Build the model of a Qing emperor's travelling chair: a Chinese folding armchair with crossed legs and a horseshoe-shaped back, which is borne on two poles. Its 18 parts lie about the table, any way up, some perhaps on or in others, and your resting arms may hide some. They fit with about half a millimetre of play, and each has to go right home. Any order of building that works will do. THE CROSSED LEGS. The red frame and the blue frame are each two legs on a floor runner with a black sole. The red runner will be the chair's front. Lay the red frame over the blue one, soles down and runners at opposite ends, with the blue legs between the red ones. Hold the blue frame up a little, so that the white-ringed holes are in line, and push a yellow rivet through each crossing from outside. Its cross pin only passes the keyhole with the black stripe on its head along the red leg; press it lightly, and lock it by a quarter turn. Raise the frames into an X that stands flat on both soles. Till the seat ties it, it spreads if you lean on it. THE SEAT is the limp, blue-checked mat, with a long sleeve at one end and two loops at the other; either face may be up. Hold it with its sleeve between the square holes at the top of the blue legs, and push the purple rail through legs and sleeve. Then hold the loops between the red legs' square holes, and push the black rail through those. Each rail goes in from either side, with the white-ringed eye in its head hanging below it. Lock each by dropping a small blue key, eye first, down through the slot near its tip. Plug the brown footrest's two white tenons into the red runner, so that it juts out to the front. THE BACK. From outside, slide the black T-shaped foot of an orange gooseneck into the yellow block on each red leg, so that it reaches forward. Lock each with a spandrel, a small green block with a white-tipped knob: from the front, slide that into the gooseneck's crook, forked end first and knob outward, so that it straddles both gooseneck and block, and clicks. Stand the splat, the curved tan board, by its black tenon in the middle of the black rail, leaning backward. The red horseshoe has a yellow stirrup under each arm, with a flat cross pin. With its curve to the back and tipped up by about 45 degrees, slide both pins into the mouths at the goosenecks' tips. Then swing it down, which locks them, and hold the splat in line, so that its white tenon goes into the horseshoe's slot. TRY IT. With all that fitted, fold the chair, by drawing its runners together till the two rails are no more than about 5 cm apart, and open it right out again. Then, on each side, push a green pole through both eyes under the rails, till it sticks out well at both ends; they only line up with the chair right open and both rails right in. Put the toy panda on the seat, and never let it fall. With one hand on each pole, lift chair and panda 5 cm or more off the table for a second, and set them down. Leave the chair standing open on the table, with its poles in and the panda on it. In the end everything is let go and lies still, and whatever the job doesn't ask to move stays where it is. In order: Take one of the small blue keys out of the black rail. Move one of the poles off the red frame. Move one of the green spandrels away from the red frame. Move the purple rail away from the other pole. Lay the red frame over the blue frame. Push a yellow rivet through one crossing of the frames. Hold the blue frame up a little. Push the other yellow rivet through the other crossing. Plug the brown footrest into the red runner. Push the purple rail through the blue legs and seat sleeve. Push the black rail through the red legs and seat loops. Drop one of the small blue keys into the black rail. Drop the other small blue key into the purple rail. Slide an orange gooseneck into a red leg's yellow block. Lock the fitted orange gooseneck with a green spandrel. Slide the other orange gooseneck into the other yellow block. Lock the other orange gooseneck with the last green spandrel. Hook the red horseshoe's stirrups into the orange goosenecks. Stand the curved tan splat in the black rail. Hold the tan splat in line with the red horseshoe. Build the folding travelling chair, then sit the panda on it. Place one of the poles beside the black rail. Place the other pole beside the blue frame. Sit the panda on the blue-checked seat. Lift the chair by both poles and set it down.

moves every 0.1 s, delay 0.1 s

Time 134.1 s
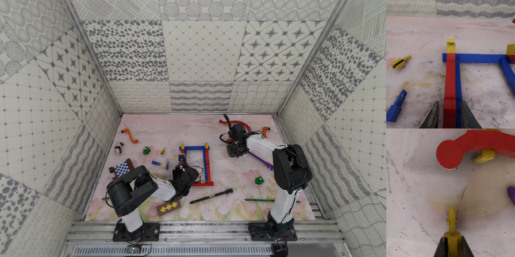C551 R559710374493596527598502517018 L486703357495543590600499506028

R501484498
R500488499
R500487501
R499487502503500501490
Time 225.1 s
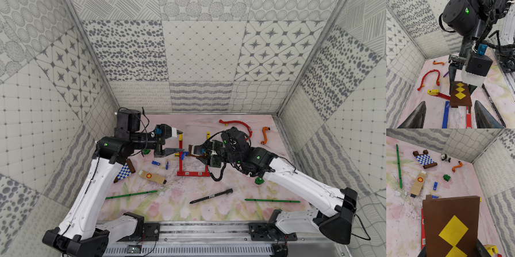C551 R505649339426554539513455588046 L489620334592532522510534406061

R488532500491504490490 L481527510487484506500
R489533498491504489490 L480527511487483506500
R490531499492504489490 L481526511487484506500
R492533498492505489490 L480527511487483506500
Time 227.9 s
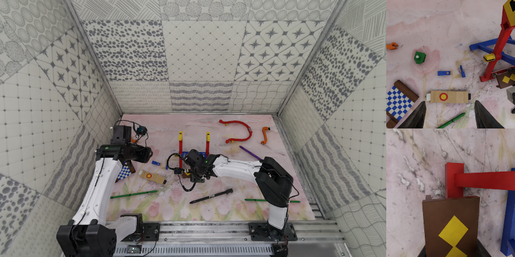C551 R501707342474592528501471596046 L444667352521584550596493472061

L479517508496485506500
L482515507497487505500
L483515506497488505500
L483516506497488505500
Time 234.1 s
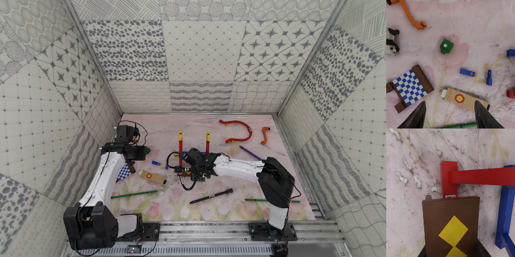C551 R502704343475592530503470595046 L433676356499589545600501500061

R500502500
R500502500
R500502499
R500502499
R500502499
R500502500
hold
R500502500
R499505500
R499508500
R499508500
R500512500
R501515499
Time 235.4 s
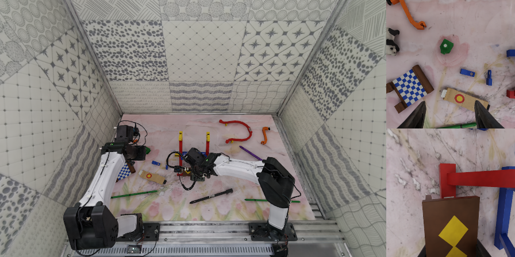C551 R501704343474592530503469595046 L433676356499589545600501500061

R502516498499500499490
R503516498
R503514498
R502513498
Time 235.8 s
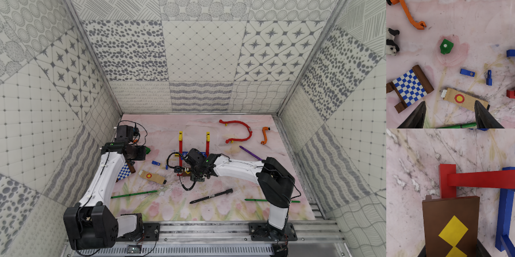C551 R501705343473591531503469595046 L433676356499589545600501500061

R502512498
R503512498
R503511498
R502508498
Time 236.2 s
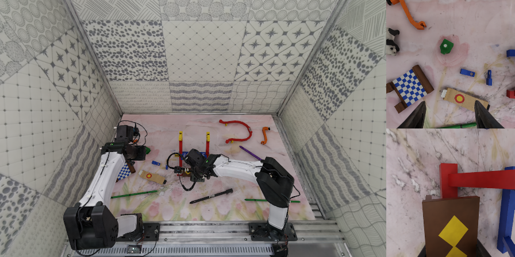C551 R501707343474592531503469595046 L433676356499589545600501500061

R500503499
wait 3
R499501500
R499503500
R499504500
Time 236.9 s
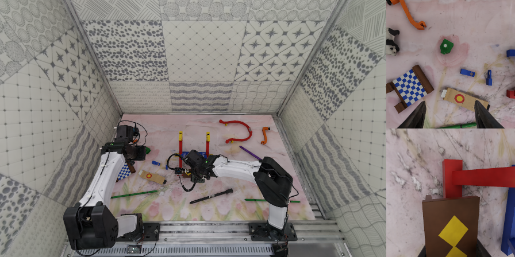C551 R502708343475592530503470595046 L433676356499589545600501500061

R500505500
R501506500
R501508500
R500509500
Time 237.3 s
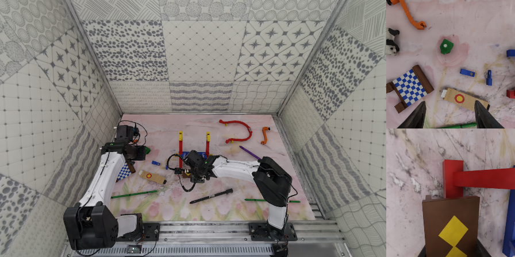C551 R501709343475592530503470595046 L433676356499589545600501500061

R500509500
R500507500
R500507500
R500506500
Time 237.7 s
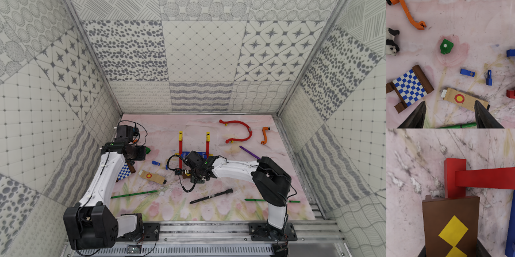C551 R501711343475592530503470595046 L433676356499589545600501500061

R500503500
hold
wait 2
R500503500
R500506500
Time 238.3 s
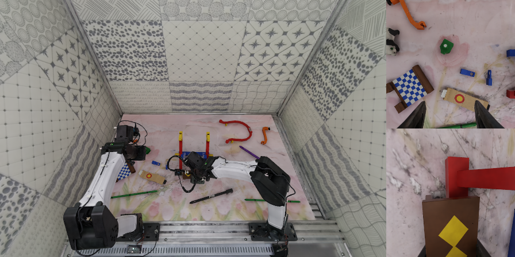C551 R501712343475592530503470595046 L433676356499589545600501500061

R500509500
R500509500
R500508500
R500508500
R500508500
R500508501
R500508500
R500508500
R500508500
R500508500
R500509500
R500508500
R500508500
R500508500
R500508500
R500508500500500500516
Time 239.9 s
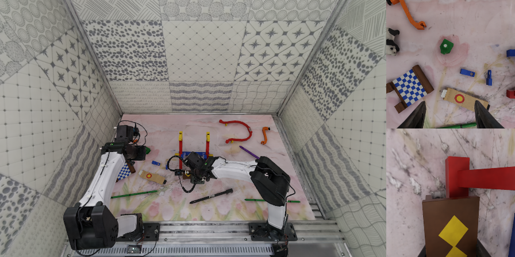C551 R501712343475592530503470595046 L433676356499589545600501500061

R500508500500500500516
R500508500500500500515
R502506499
R504507498
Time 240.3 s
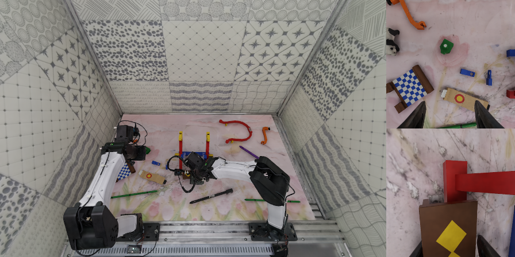C551 R500713343473591531503469595060 L433676356499589545600501500061

R504507497498500497500
R507496493498500497500
R510486490498500497500
R513476487498500497500
R515465485
